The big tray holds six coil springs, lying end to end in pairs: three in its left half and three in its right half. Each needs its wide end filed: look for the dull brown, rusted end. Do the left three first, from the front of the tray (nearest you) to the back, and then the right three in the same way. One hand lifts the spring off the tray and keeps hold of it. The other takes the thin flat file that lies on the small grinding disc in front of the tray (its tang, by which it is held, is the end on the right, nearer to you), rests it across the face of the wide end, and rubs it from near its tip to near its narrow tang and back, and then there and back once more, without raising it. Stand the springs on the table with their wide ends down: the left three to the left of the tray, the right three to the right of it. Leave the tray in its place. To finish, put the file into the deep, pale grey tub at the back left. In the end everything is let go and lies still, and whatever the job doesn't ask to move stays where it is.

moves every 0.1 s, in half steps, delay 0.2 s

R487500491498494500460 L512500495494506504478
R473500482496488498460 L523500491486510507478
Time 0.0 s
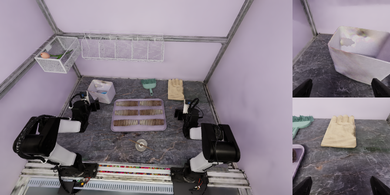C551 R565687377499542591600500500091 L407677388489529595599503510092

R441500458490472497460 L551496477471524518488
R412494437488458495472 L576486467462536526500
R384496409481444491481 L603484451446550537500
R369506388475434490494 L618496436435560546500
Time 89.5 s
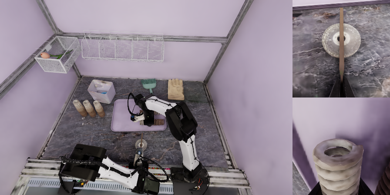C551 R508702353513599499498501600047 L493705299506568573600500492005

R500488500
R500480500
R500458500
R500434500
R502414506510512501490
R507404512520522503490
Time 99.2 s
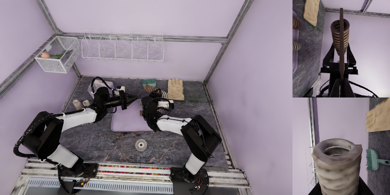C551 R523651383536508593498600493047 L490647370594509534505401512005

L529512544
L527514540
L524516533
L522516529
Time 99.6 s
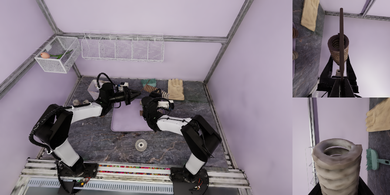C551 R523651383536508593498600493047 L494647378594509534505401512005

L508514503
L497510482
L486506461
L479504445
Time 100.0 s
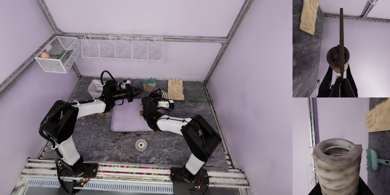C551 R523651383536508593498600493047 L497648383594509534505401512005

L474490434
L472478430
L472480430
L472488430
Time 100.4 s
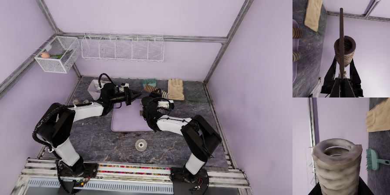C551 R523650383536508593498600493047 L494649377593510534506401514005

L472496432502506500496
L474498436
L476500439
L478500443
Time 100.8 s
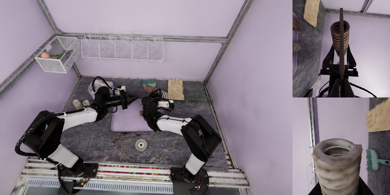C551 R523650383537508593498600493047 L489646369594509534505401512005

L492504468
L504508494
L515512517
L522514531
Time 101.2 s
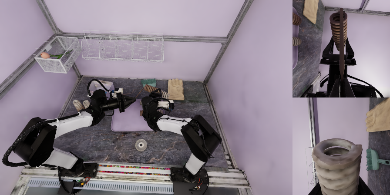C551 R523650383537508593498600493047 L487645363594508534505401511005

L527512542498504500496
L527508544
L529506546
L529506546
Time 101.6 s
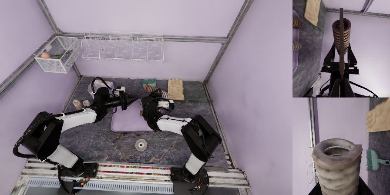C551 R523650383537507593498600493047 L490647369594510534506401513005

L527508544
L525510541
L522510535
L520510531500504500496
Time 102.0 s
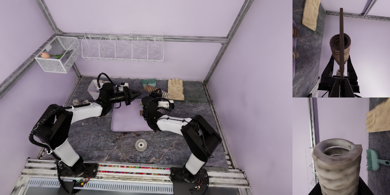C551 R523650383537507593498600493047 L495648378594510534505401513005

L508508505
L497506482
L486504461
L479502447
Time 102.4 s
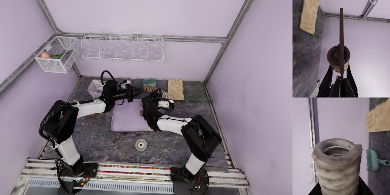C551 R523650383537507593498600493047 L497648383594509534505401512005

L474492436
L472480432504504498496
L472480430504506498496
L474486434504506498496
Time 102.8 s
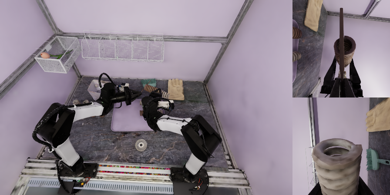C551 R523650383536508593498600493047 L494649378593511534506401514005

L483490447502506498496
L485496453
L487498457
L485498455
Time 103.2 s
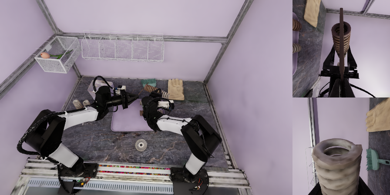C551 R523650383536508593498600493047 L490647370594510534506401513005

L487496459
L490498463
L492502464502506500496
L490506465
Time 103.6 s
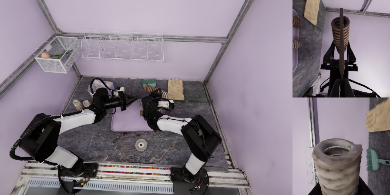C551 R523650383536508593498600493047 L489646367594509534505401512005

L490504463
L492502466
L494502472
L497504478
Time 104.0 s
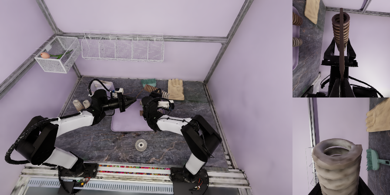C551 R523650383537508593498600493047 L487646364594509534505401512005

L499506480
L499508480
L499506482
L501502486
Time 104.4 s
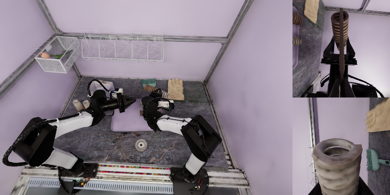C551 R523650383537507593498600493047 L487646363594509534505401512005

L501500490
L503500492
L504500494
L504498494
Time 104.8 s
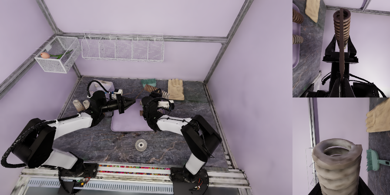C551 R523650383537507593498600493047 L486646362594509533505401512005

L504498494
L504498494
L504498494
L502498494
L502498496
L502498496
L502498496
L502498496
hold
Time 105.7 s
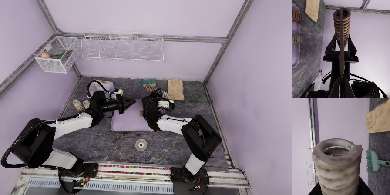C551 R523650383538507592498600493047 L486646362594509533506401512005

hold
L492500502500498498496
L483500509500494498496
L469500518500490498496
L456498527500486498496
R512504503496502492490 L450498533500482498496
R526508504493506484490 L448496533502480500496
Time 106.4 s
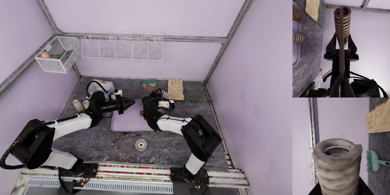C551 R523650383537507593498600493047 L485646360595509531505401512005

R562518504482514465490 L431496542502470500496
R592528504471520448490 L411496550502464500496
R632542502457526427490 L395500555500458500496
R652550498446530413490 L391502555500458500496
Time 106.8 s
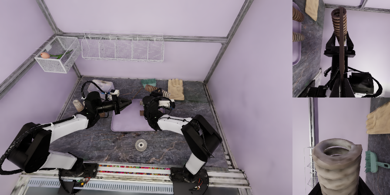C551 R526651384538508592505599489047 L480645360594507532504401511005

R658550492438530406490 L409506548498462502496
R658546488432528406490 L429508543498468502496
R653546484426526408490 L452510537496474502496
R651548481420526411490 L464514536496476502496
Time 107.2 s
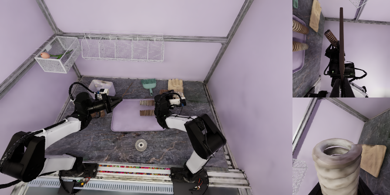C551 R550657385555511583537585463047 L467643363590505543502400508005

R645552477415524417490 L468514536494478502496
R639560475411524421490 L470514536494478502496
R617570477416520433490 L470512536496478502496
R597578476424516443490 L470512538496476502496
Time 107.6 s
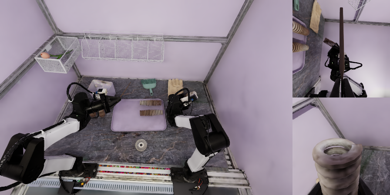C551 R575661383571512569557548433047 L465643363590505543502400508005

R561582480443510459490 L474510534496478502496
R537580484460506472490 L480510527496482502496
R517572489475504484490 L487508521496486500496
R507566490485502491490 L493506514498492500496
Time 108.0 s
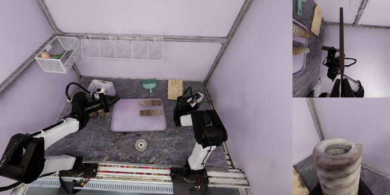C551 R590671381580513558557509419047 L463644365588506548502400509005

R505554490492504495490 L497504508
R505548486494504496490 L498504504
R507540486494504496490
R507534484494504496490
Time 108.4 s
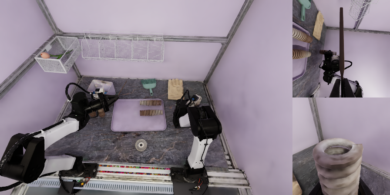C551 R590678382580513558558503419047 L462644368585507552502401510005

R507530484492504497490
R507530482490504497490
R507530482490506497490
R507532482490506497490
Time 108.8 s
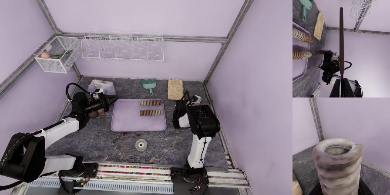C551 R590679382580512559559504419047 L461645368585507552502401511005

R507532482490506497490
R509528483490506497490
R507516486492506497490
R505510490494504496490
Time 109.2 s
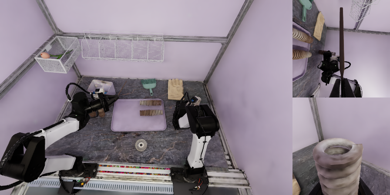C551 R590681381580513558559502419047 L461645368585507552502401511005

R503510492494504498490
R504510494
R502510496
R500510498
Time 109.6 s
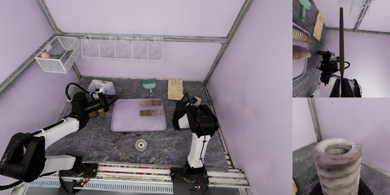C551 R591681380581512557557502418047 L461645368585507552502401510005

R500510498
R500510498
R500508498
R500508498
R500508498
R500508498
R500508498
R500508498
R500508500
R500508500
R500508500
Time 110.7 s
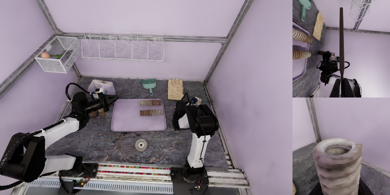C551 R591681380582512556556502417047 L461644368585507552502401510005

R498508500
R498508500
R498508498496498498523
R500508498496498498523
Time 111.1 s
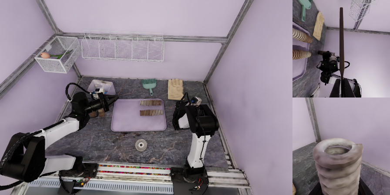C551 R591681380582513556556501417047 L461644368585507552502401510005

R500508498496498498521
R498496504
R497488508510498501500
R499488508510498501500
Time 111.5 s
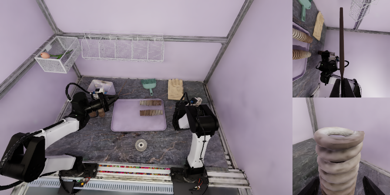C551 R591684379582515555556496417068 L461644368585507552502401510005

R498486506510498501500
R492486502510498501500
R486486497508498501500
R473482484
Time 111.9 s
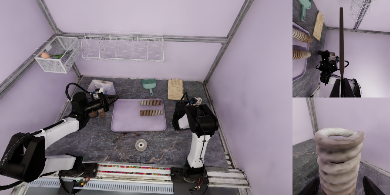C551 R591683379582514555556497417068 L461644368585507552502401510005

R458474473
R438456470496496498500
R428440470490492497500
R421440481467482492500
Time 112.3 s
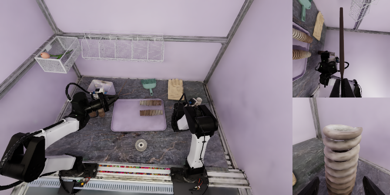C551 R587682377580514558559497419068 L461644368585507552502401510005

R415452489447472485500
R410472504422458477500
R401484516408444472500
R395500515398432468500
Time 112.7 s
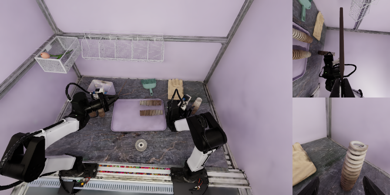C551 R573672376573518565568487428068 L461644368585507552502401510005

R392514505392424469500
R395526493394416471500
R397532482396412474500
R402538472401406482500
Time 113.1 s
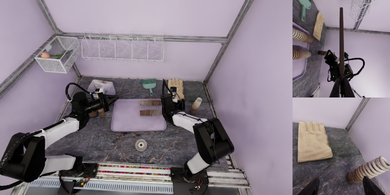C551 R556669382554540574581453465068 L461644368585507552502401510005

R402538466405402488500
R407548460412396496500
R415560455414394501500
R427568450421390511500
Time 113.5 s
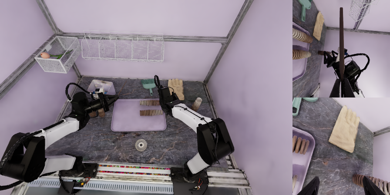C551 R541672382527568568579444525068 L461645368585507552502401510005

R435564452425388521500
R441550454436386536500
R443538455445386550500
R449524455455394557500
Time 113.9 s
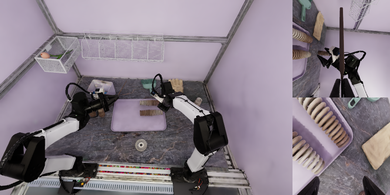C551 R532682380496590544555465576068 L461645368585507552502401510005

R453512455462404563500
R457496455471424556500
R463486454479442547500
R469478454484462535500
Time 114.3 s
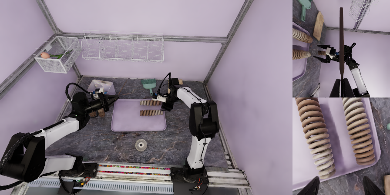C551 R529689380462591515518492598068 L461645368585507552502401510005

R475476459488478525500
R480480465487488517500
R486482473489494511500
R491484477489498509500
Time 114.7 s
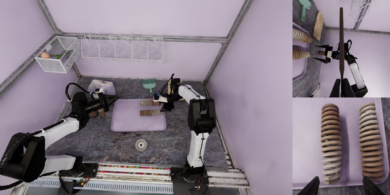C551 R526688377448586503500496600068 L461645368585507552502401510005

R491486479489498509500
R493488480488500507500
R495492484490500505500
R499498488494500502500
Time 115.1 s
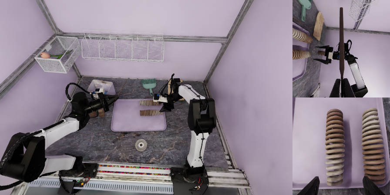C551 R525687376446584500498498600068 L461645368585507552502401510005

R500502494
hold
hold
hold
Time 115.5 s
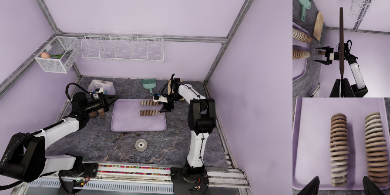C551 R524686374444583498498501600068 L461645368585507552502401510005

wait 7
R496506498
R492510497
R482520495
R472526496
R462536498
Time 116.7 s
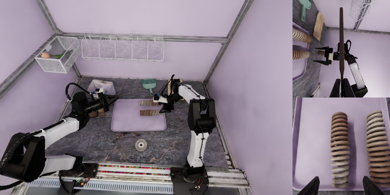C551 R524687373444583497498502600068 L461645368585507552502401510005

R450540499
R450542503
R456542507
R465534510
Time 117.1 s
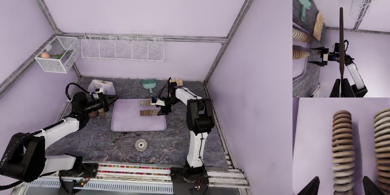C551 R520693372444583496498503600068 L461645368585507552502401510005

R471528512
R477516511
R483510509
R486504505
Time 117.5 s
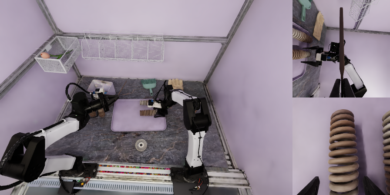C551 R516699372444583497498503600068 L461645368585507552502401510005

R490502503
R490502499
R490502499
R490502499
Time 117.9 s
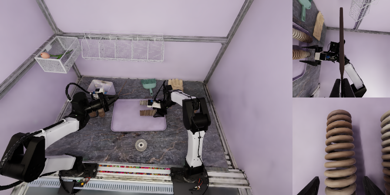C551 R515700373444583498499502600068 L461645368585507552502401510005

R492500499
hold
hold
hold
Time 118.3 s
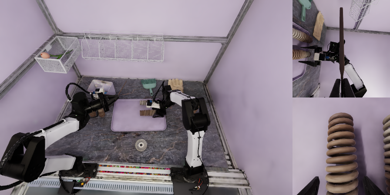C551 R513700372444583497498502600068 L461645368585507552502401510005

hold
R502500500500500500460
R502500500500500500460
R500498500500500500460
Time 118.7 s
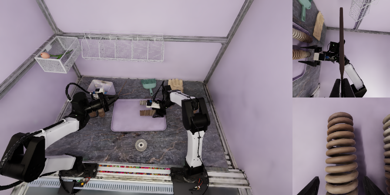C551 R514700372444583498499502600060 L461645368585507552502401510005

R500498500500500500460
R500498500500500500460
R500498500500500500460
R500490502
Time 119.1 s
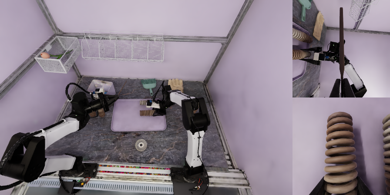C551 R514700372444583498499502600045 L461645368585507552502401510005

R500480502
R500454504 L510500499
R502430504502502498490 L518500499500504500496
R505388514508514496490 L542502497498510500496
R504348526518524497490 L562500496498516502496
R507302542532542498490 L578490493500520500496
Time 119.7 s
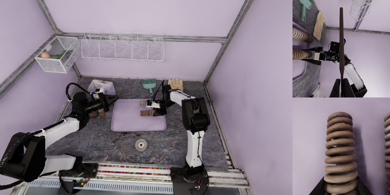C551 R515700372448585496500505600045 L462645368586507551502401511005

R507266554546556499490 L584478495504520500496
R509266556550562503490 L572478496504516500496
R513282551548562505490 L560482496504514500496
R511328543541552507490 L538484498504508500496
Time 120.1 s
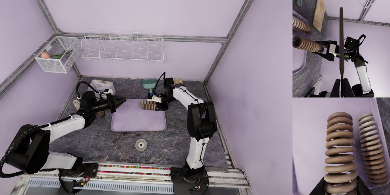C551 R518681375456589513519495598045 L474647365591509540504401514005

R510362535535542510490 L526484500504504500496
R504396530529526510490 L514484501
R498408528527516510490 L512484503
R492412527527506510490 L508484505
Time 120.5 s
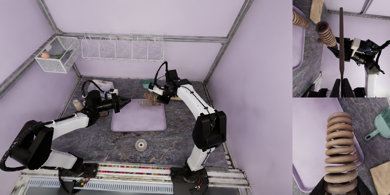C551 R521664378464588532541484590045 L480647364593510535505401514005

R490410527529502512490 L508484505
R486410527531500512490 L508484505
R486408529531500512490 L508484505
R486414527531500512490 L506488506
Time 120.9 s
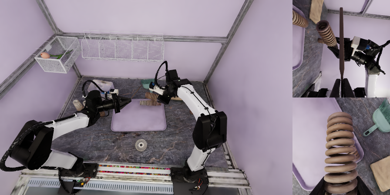C551 R522664378466588532546486588045 L480647364593510535505401514005

R488432525527498510490 L504494504
R491462517516498507490
R493492510506498504490
R494510506
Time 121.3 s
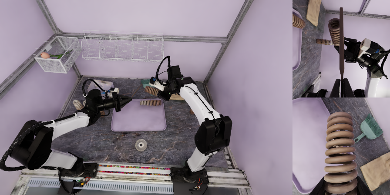C551 R521653381463582543547476585045 L481645364593509536505401512005

R496512502
R496514502
R498514502
R498514500
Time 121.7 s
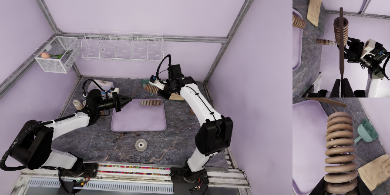C551 R521651381462581545547475585045 L481645365593509536505401512005

R498514500
R500514500
R500514500
R502512500
